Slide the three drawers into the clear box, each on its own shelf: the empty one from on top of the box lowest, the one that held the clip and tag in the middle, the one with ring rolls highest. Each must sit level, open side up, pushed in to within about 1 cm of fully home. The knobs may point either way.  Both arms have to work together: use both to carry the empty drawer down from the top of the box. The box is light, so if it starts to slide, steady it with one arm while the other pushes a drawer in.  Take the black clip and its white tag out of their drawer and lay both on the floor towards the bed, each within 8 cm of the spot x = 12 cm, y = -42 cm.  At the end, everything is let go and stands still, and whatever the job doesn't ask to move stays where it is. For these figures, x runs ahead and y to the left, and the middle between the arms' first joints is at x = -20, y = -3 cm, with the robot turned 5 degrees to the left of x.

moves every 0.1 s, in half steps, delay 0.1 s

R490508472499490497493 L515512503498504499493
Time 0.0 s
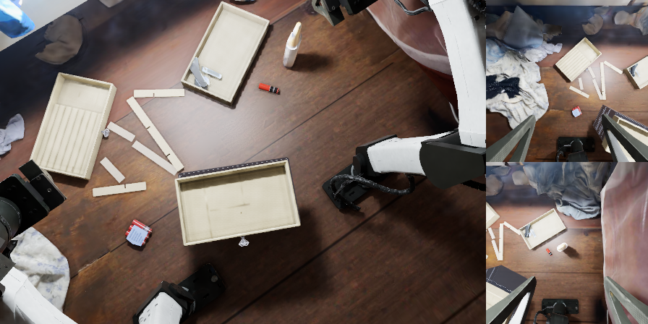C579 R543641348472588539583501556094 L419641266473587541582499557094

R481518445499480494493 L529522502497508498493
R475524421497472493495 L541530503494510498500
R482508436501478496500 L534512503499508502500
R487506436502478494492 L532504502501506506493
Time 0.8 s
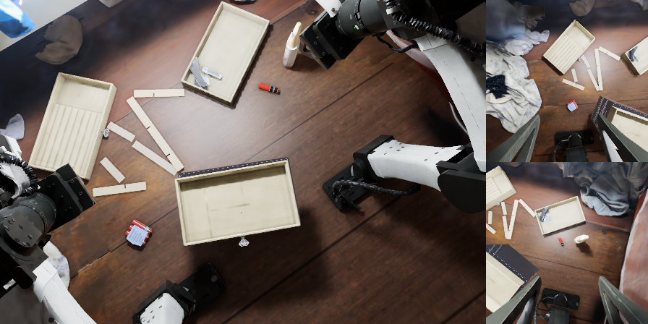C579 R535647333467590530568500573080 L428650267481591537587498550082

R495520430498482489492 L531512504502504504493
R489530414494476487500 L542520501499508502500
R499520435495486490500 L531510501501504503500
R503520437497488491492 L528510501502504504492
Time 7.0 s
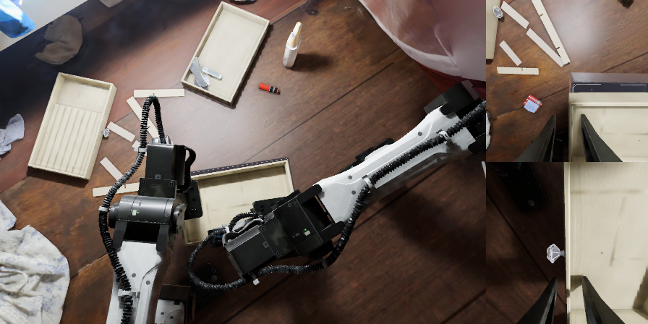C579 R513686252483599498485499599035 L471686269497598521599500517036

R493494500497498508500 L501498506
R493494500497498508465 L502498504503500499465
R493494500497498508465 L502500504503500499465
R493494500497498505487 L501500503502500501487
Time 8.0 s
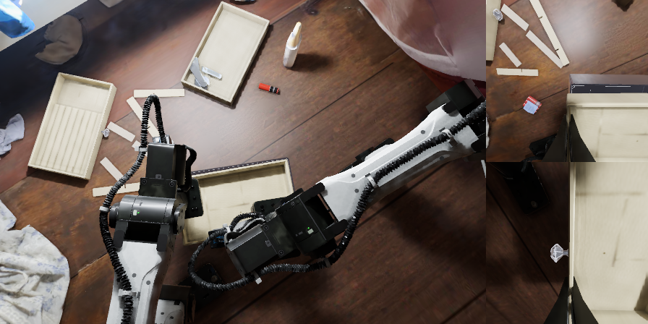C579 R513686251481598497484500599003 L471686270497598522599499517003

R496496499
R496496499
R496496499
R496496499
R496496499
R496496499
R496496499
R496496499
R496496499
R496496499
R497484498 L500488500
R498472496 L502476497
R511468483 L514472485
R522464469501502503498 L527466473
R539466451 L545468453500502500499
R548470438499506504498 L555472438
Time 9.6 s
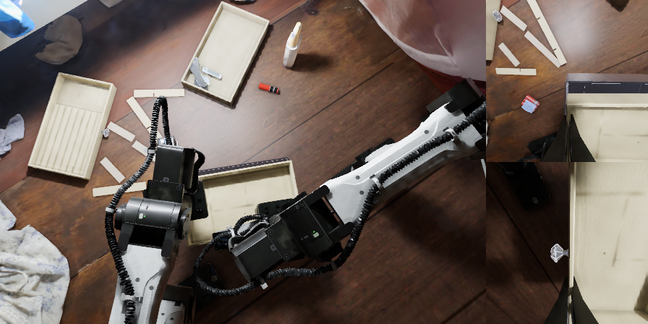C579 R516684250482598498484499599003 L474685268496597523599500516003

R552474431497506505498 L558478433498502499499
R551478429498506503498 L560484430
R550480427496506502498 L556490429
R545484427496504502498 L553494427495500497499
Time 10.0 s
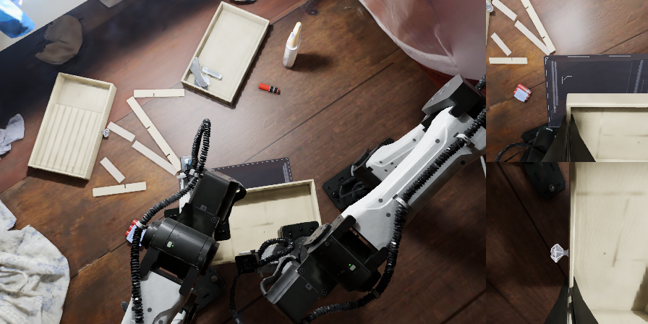C579 R526683240481598499486499599003 L484682260496597525599501514003

R536488426 L544496426
R532492425 L537498421494498498499
R529494426502502504498 L534498422494498498499
R527496429504502505498 L532498425496496499499
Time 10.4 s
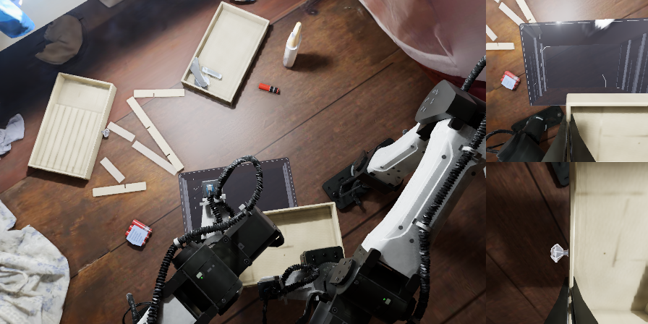C579 R534681229482598496487502599003 L493682249497597525599500513003

R521508442506502506498 L526510438494496501499
R514520457507502507498 L519520453496496502499
R504540476507502507498 L509538472496496502499
R496554488507502507498 L503552485496496502499
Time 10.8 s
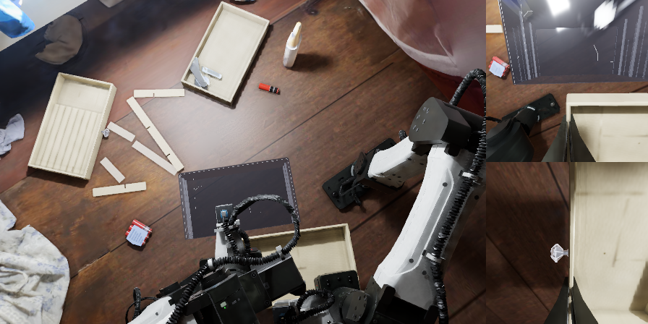C579 R540683220483598495487503599003 L498684240498597525599499513003

R492568497506502509498 L497562493495496504499
R488568497506500509498 L494562494495498504499
R486550496505502510498 L495544492495498504499
R487542494505502510498 L495538492495498504499
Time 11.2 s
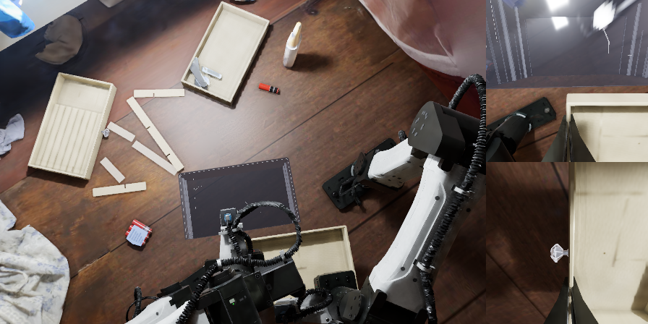C579 R541692220484599496487502599003 L499693240499597526599498513003

R486538496505502510498 L494534494495498504499
R488540497506502509498 L493534493494498506499
R488532497506502509498 L493526493494498506499
R488528497506502509498 L493520493495498504499
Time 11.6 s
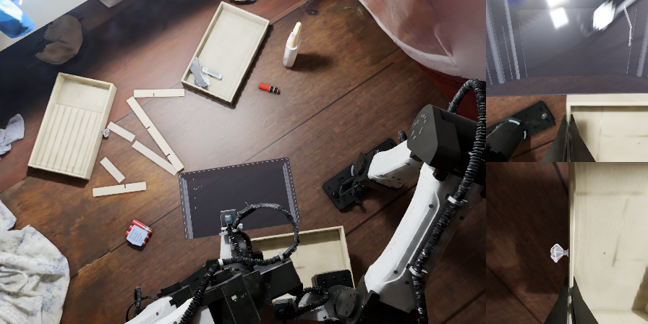C579 R541697220484599496487502599003 L499698240499597526599498513003

R488526497506502509498 L493518493495498504499
R488528500506502509498 L493520493495498504499
R488528500505502510498 L492520495495498504499
R488530500505502510498 L493520496495498504499
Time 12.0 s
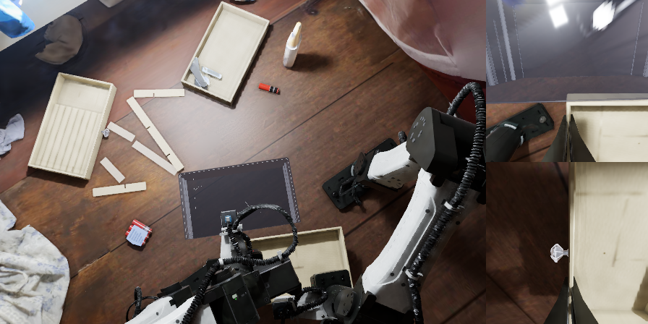C579 R541700220484599496487502599003 L499701239499597526599497513003

R488524500506502509498 L493516496495498504499
R487516498506502509498 L492510495494498506499
R488512500506502509498 L492504495494498506499
R488510500506502509498 L492504495495498504499
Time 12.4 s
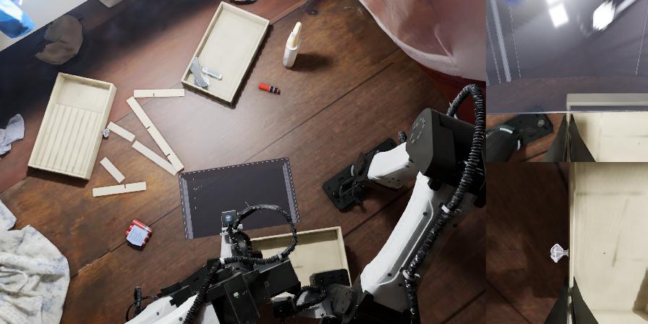C579 R541702220484599496487502599003 L499703239499597526599498513003

R488510500506502509498 L492502495495498504499
R488510500506502509498 L492502495495498504499
R488510500506500509498 L492502495495498504499
R492506502506500509498 L494500494
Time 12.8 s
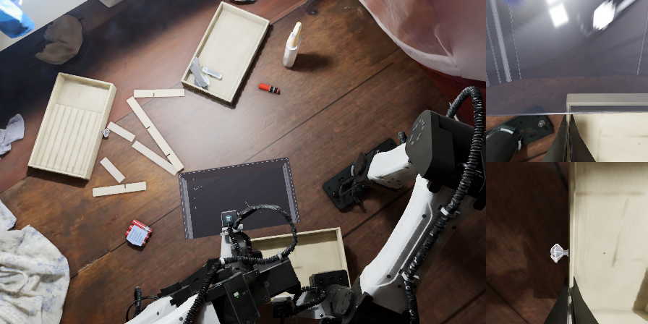C579 R540702219483598496488502599003 L499704239498597526599499512003

R493504503506498506498 L497500493
R497502505505498503498 L499500494
R497500505505498503498 L499500494
R497498505 L501498496
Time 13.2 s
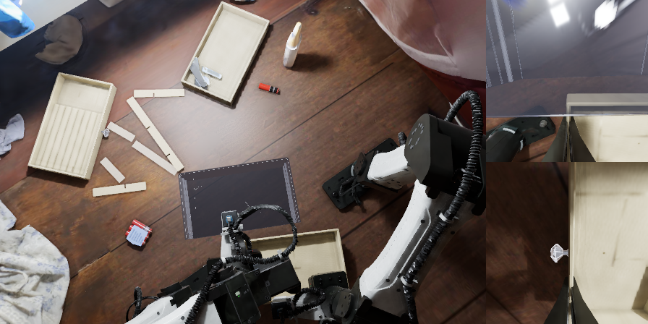C579 R540703219481598497489501599003 L499704239497597525599500512003

R498498506 L502498497
R498498506 L504498498
R498496506 L504498498
R499496504 L504498498
R499496504 L504498498
R498496503 L504498498
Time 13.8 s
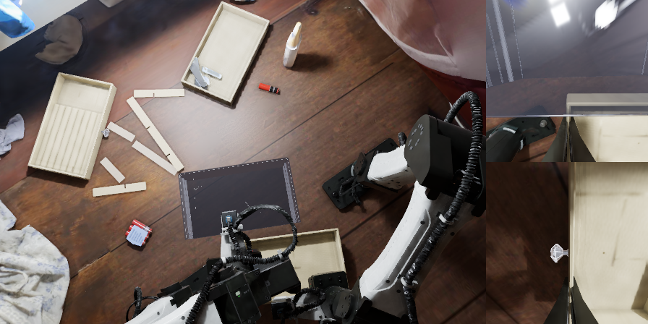C579 R540704219480598498488500599003 L498704239497597525599500512003

R497496501 L503498499
R496496499
R497496498 L503498499
R497496498 L503498499
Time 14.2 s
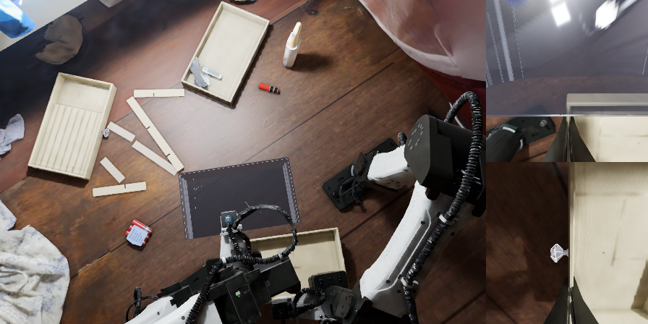C579 R540704219480598498487499599003 L498704239496597525599500513003

R497496498 L503498499498500499515
R497496498 L504498501498500499515
L504498501500504500511
R504502501 L502500501502508501500
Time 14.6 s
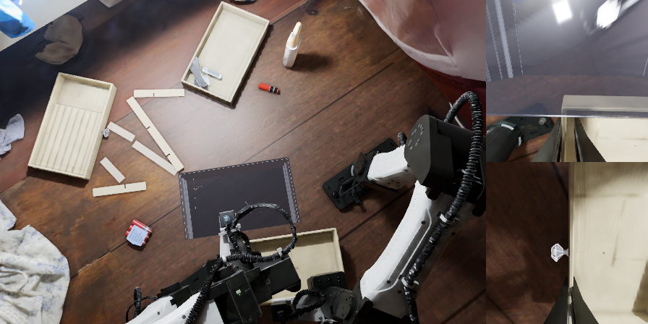C579 R539703219478598498486499599003 L499704239497597523599500517016

R504504501 L502500501503508502500
R504504501 L499500502502506501500
R504504501 L499470502502506501500
R506504502 L499440502502506501500
R507504500 L497414508501506491500
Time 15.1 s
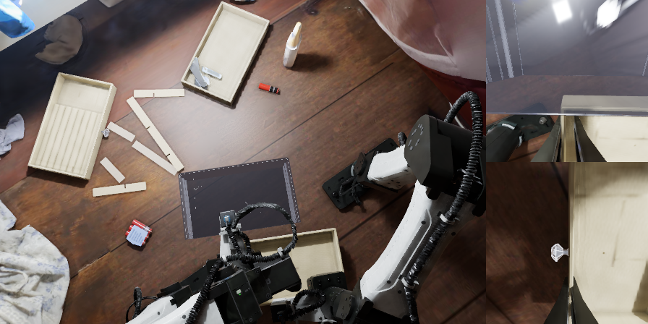C579 R538703219478597498486499599003 L498704239496597523599500516016

R513508502498502492498 L497402512500504481500
R513508502498500492498 L497424512501504479500
R514508500498500492498 L492426512498508475493
R514508500498500492498 L476434508492512476493
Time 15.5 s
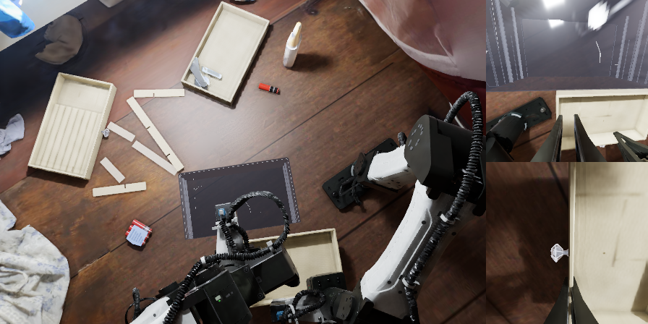C579 R538702219476597498487498599003 L501689242507597524598488516015

R513508502498500492498 L473446504491512480500
R512506503500500493498 L479456517493518474500
R509506504 L484474532491524470500
R498498503493500496498 L483484556491520463500
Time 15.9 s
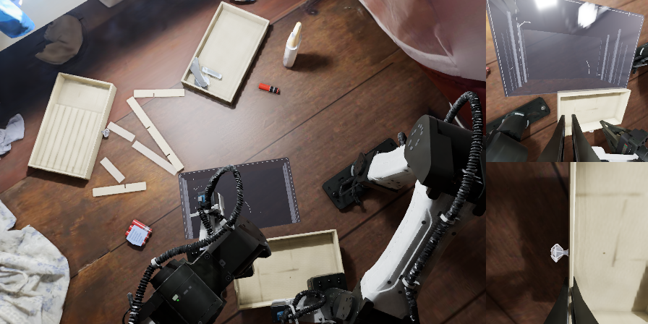C579 R538702218478597497487500599003 L496681247520595522595476519010

R483490503486500496498 L496488564495528456500
R480486501483500496498 L515492550499534461500
R474472495477498499498 L521490559504534457500
R473464490473496501498 L519484570509530453500
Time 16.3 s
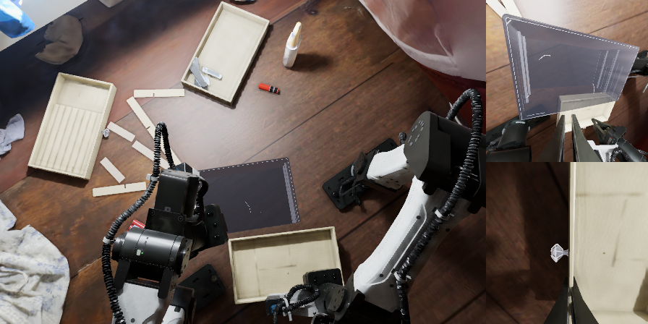C579 R537703220481598495489503599003 L491682256535593514590463523010

R478466490476496501498 L512478565512522460500
R475468491474496500498 L511480571513520458500
R473468490472494499498 L511480574511520454500
R477470492476496501498 L508482565509516461500
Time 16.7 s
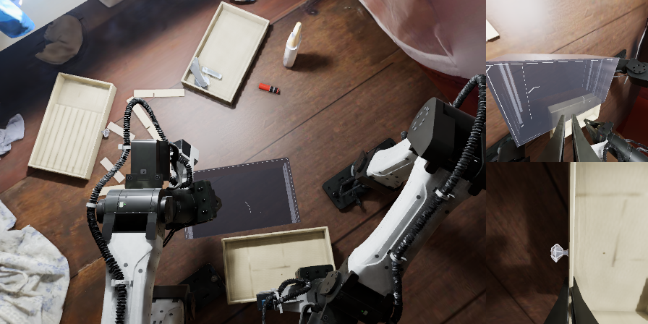C579 R533700220483597485490513599003 L491682267552585510583447518010

R473466490473494501498 L506492557509512465491
R473462487467494503498 L509494549510512466491
R466464490466494501498 L509508534508510474500
R463464490467494503498 L505520522508506481500
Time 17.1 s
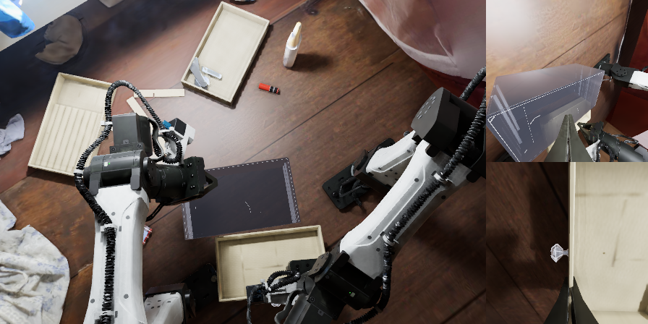C579 R530698221485596477491522597003 L491682275564577509575436515000

R475470484473492504498 L507512507508506488500
R479472481475492505498 L507518500505504489500
R481472485475492505498 L507526493499504490500
R477470487475494505498 L507532490497502491500
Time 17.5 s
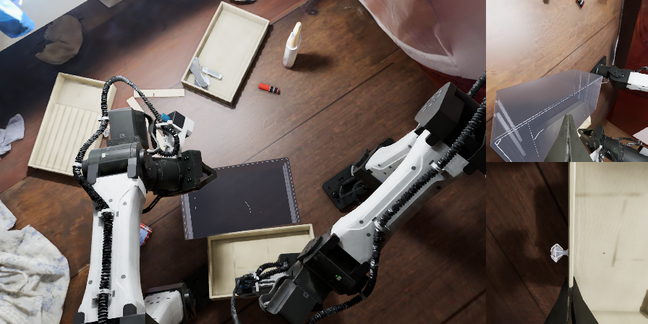C579 R525697222486594468492531595003 L490685279567573511573432510000

R480470487477496506498 L507526490497502491500
R482468484478494507498 L508518491498502492500
R481470485478494507498 L508510491498502492500
R477468487477494506498 L508508488495502492500
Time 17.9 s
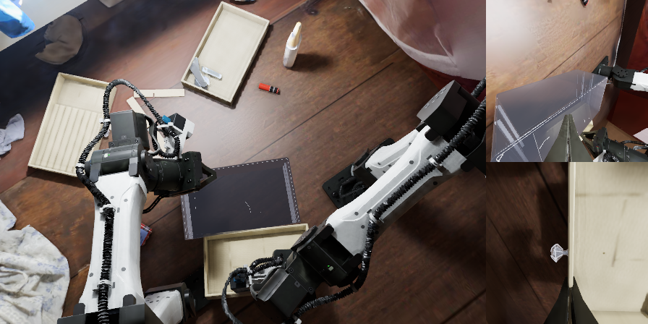C579 R523696222487592463492536593003 L490688280567573511572432510000

R474468488477496506498 L509508487495502492500
R481470485478494507498 L509508487495502492500
R488472482483494508498 L508506488495500492500
R493474481485494509498 L504504493496500495500
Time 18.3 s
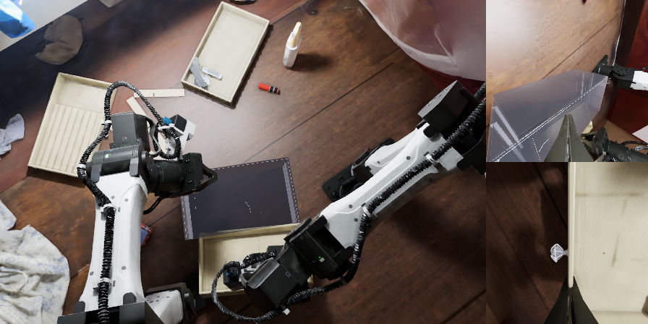C579 R520695223488590459493541591003 L491688279569572510571430510000

R492474483487494508498 L503504495
R492474483487494508498 L501504496
R494474484487496508498 L499504497
R493476486489496510498 L499504497
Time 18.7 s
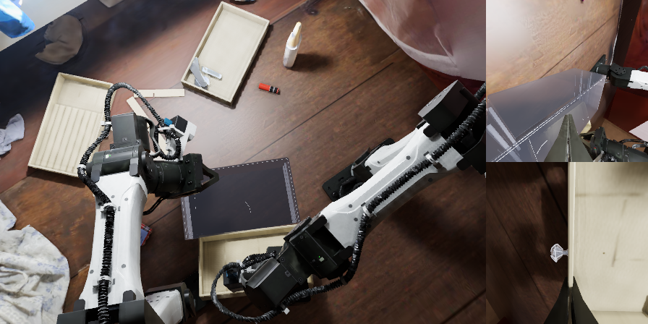C579 R520695222488589457492542590003 L491688279571570510569429510000

R492482490493498507498 L499502497
R496492495 L498504496
L498502496
L498502496
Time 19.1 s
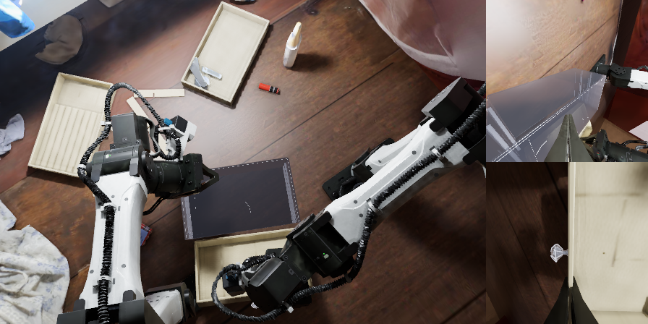C579 R520692221486587453489546588003 L491688279571570510569429510000

L498502496
L498502496
L499502497
R496508502 L499502497
R494514506498498499498 L499502497
R492522509 L498502496
R492530512 L498502496
R497526508 L499502497
R498522503
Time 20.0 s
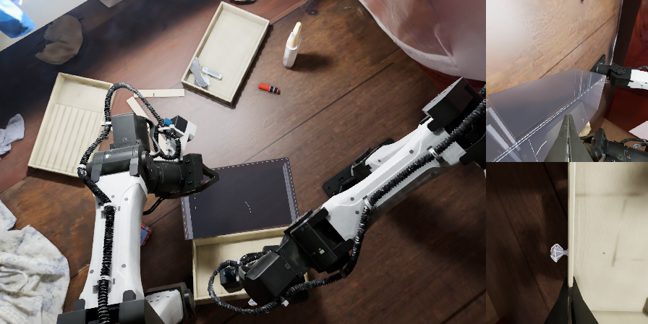C579 R518693222485586452489547588003 L491688279571570510569429510000

R498522503 L499502497
R500524507 L497502498
R502526508 L497502498
R501524513
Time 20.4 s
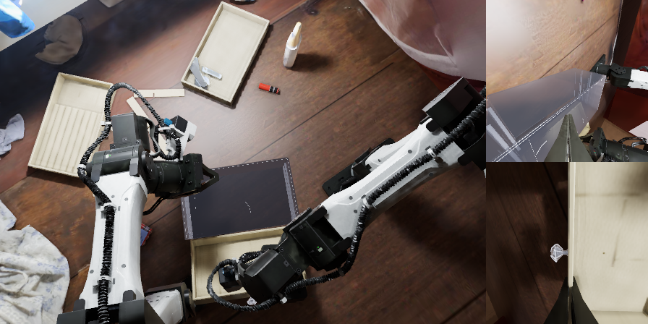C579 R518694222485586451488548587003 L491688279571570510569429510000

R501522517
R501524520
R502524523505500496498
R500522522505502496498
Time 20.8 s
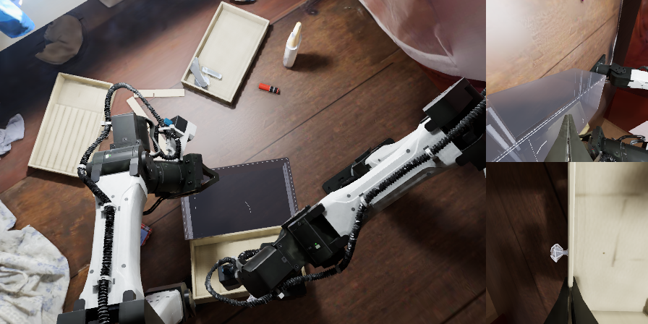C579 R518695223486585450486548586003 L491688278571570510569429510000

R500518519505504496498
R501516517505504496498
R500516514505506496498
R500516514505506496498
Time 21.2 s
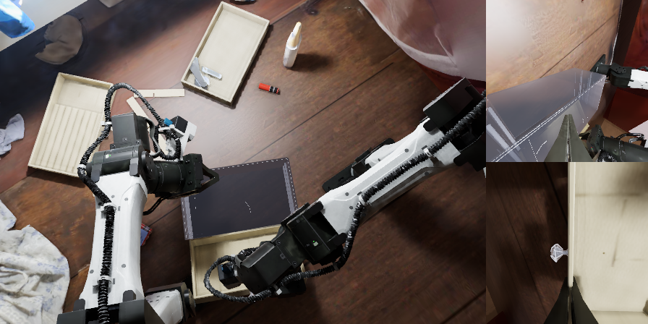C579 R518695224486585449485549586003 L491688278571570509569429510000

R500514514506506494498
R500512514506506494498
R501512513506506494498
R502512511506506494498
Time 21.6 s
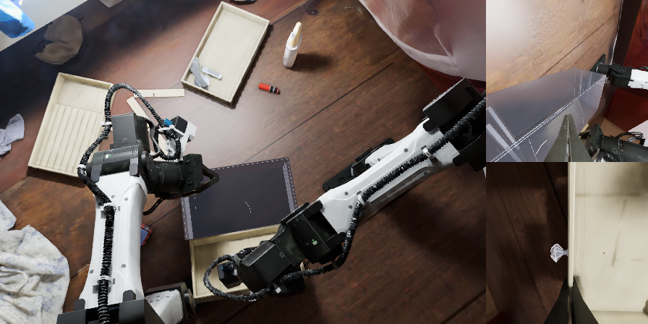C579 R518696224487585449485549586003 L491688278571570509569429511000

R502512511507506497498
R502512511507506497498
R502512511505506496498
R502510511505504496498
R502510511505504496498
R502510511505504496498
R501510510505504496498
R501508510505504496498
R498506506
R501504506
R502504504
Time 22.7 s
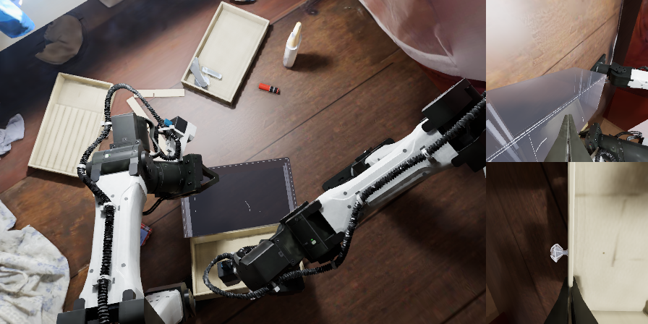C579 R517696224486585449487549586003 L491688278571570509569429511000

hold
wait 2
R503500502 L499506502
R506500502 L497510501
R507500500 L496512502
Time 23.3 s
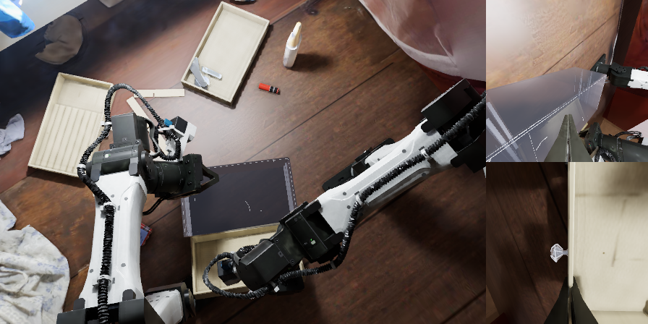C579 R517697225486586451489547587003 L491688278571570509569429511000

R509492487495494504498 L494514501
R507492486495494504498 L494514501
R507492486495494504498 L494514501
R506492487493496503498 L494514501
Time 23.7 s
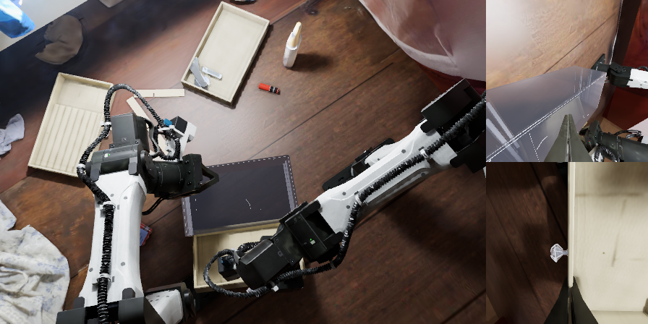C579 R518698226486587453490546588003 L491688278571569509569428511000

R505492489493498503498 L494514501
R501492491493498503498 L494514501
R500490493493500503498 L494514501
R499488494493502503498 L494514501
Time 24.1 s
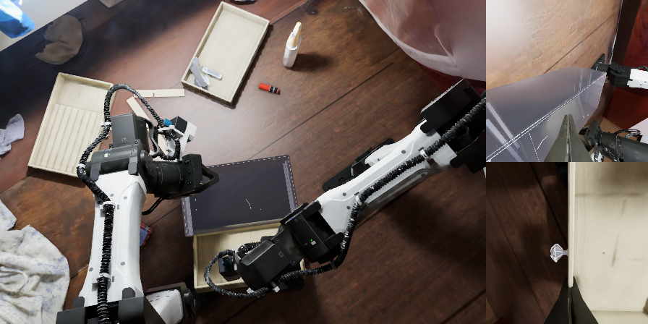C579 R518698226486588454490545589003 L491688278571569509569428511000

R498488496493502503498 L494514501
R498488496493502503498 L494514501
R498488496493502503498 L494514501
R498488496493502503498 L494514501
R498488496493502503498 L494514501
R498490496494502501498 L494514501
R498490496 L494514501
R498490496 L494514501
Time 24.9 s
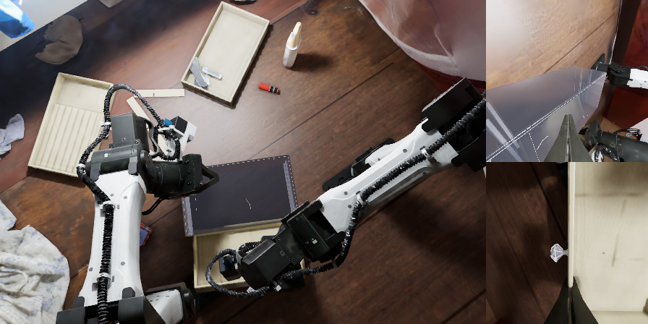C579 R518698226485587453490546588003 L491688278572569509568428511000

R499490494 L494514501
R499492494 L494514501
R499492494 L494514501
R499494494 L494514501
R499494494 L494514501
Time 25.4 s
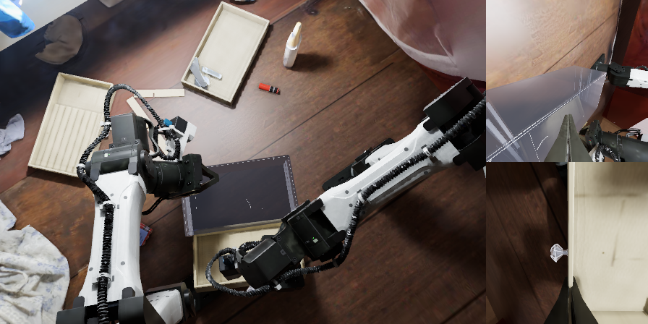C579 R518698226485587453490546588003 L491688278572569509568428511000

R499494494 L494514501
R501496496 L494514501
R499496494 L494514501
R499496494 L494514501
R501496496 L494514501
R501496496 L494514501
R499496497 L494514501
R499496497 L494514501
R499496497 L494514501
R499496497 L494514501
R499496497 L494514501
R497496498 L497504501
R497496498 L500492500
R498496496 L502480516
R499496497 L504466531499502502500
R498498499 L505470558491512496500
L514476578487522487500
